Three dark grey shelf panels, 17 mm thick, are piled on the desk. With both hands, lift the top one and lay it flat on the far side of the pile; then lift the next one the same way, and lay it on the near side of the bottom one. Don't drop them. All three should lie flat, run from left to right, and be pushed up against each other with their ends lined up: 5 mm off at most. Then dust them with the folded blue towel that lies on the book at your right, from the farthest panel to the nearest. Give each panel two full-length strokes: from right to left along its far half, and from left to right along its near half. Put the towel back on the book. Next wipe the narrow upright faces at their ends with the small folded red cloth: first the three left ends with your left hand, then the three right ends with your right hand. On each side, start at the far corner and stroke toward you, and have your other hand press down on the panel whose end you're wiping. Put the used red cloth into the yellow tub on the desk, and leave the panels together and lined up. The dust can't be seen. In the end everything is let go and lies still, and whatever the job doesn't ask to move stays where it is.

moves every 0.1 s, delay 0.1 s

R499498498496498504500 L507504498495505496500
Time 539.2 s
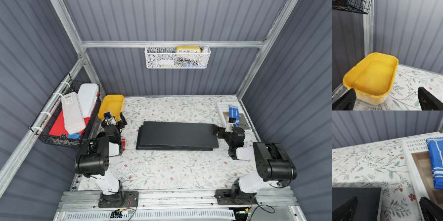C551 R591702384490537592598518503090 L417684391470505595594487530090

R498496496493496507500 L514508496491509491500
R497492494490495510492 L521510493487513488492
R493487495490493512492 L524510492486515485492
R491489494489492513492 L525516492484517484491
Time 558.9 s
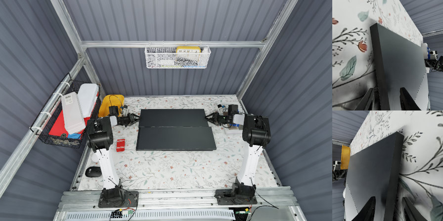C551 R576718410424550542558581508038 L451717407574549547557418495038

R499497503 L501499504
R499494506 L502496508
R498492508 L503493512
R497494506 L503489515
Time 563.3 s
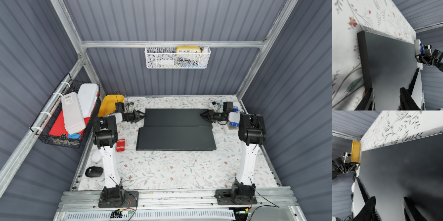C551 R565714412417542535550585515037 L461714412581543540551415489038

R500503498
R501503498
R500503498
R500503498
R500503498
R509495499498501495500 L495500499
R517487500497502491500 L489500500
R526488502496504483500 L484501501498498502500
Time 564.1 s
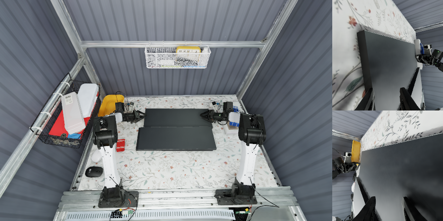C551 R566714412417543535550585515037 L461714411581543539551414490038

R532489504497506477500 L479503504498496505500
R538489507499507473500 L474503507498494508500
R541490508500507470500 L470500513500493511500
R542490510500507469500 L467500516501492513500
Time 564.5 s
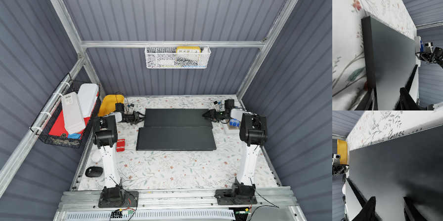C551 R571714411427559534564576506037 L461716408582545534549413496038

R541490509501506471500 L464500518502491514500
R535489509502505476500 L466501516503491513500
R526488507503503483500 L471501515504493511500
R520487507503502488500 L475500515505494510500
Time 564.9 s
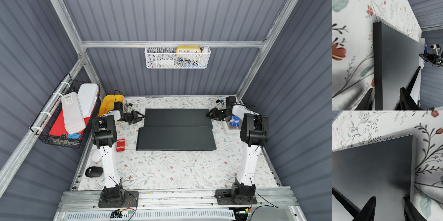C551 R579715412443575534580561501037 L458716409579551534554416502038

R515486507504501492500 L477498516506495509500
R513486507504501493500 L477497516507495509500
R511491507505501495500 L477498516507495509500
R511495508505501495500 L480499514506495507500
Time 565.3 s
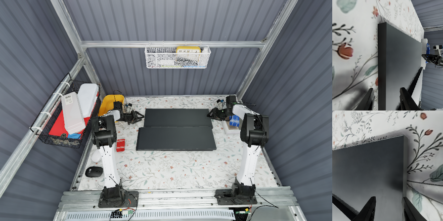C551 R582716412448579533583555499037 L456717410577553535556417503038

R505495510506500498500 L486499512506496506500
R501494510507499500500 L494498508504498504500
R500496510507499501500 L498498506503499502500
R499497510507498501500 L499499504503500501500
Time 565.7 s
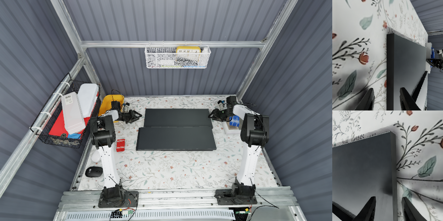C551 R584718411452581533585552496037 L452718412574556539560420502038

R500498511507498501500 L499499504
R500500512507499501500 L500499503
R499501511506499501500 L500500502
R499501510506499501500 L500501502
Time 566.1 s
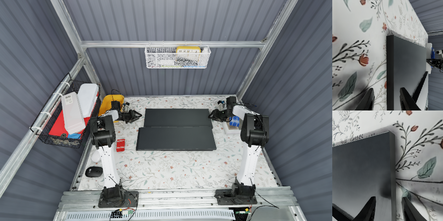C551 R584719411452581534586552497037 L452717412573555540560420501038

R499499510505499502500
R499497510505499502500
R498496510505499502500
R498496510505499502500
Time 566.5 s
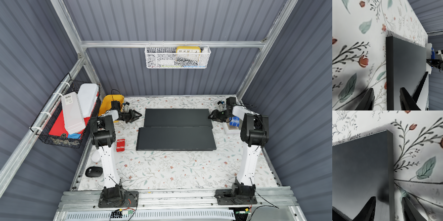C551 R584720411453581534586551497037 L452717413573555540560420500038

R498495509505499502500
R498495507504499502500
R498496505503499502500
R499497503
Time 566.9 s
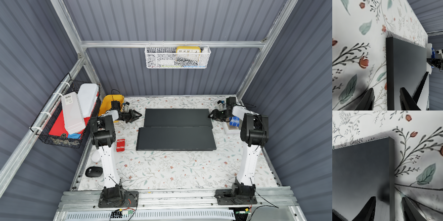C551 R584719413452580536586552499037 L452717413573555540560420500038

R499498501
hold
hold
hold
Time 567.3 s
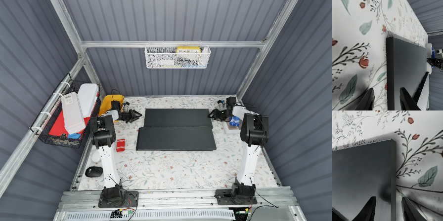C551 R584719414451579537585553500037 L452717413573555540560420500038

R495498500 L502500499
R489498499500499501500 L503500498
R485498498 L504500498
R481498497499498502500 L504500497
R477497496499498502500 L505498498
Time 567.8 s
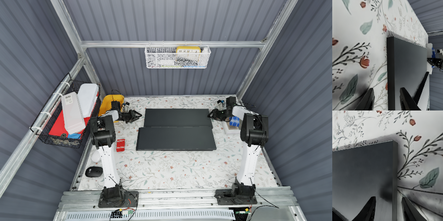C551 R583719414450578537585553501037 L452718413573555541560420500038

R477498494499498502500 L506497498
R476497494499499503500 L508496497499500499500
R471497493498498503500 L508496496
R467495491498497504500 L509496495
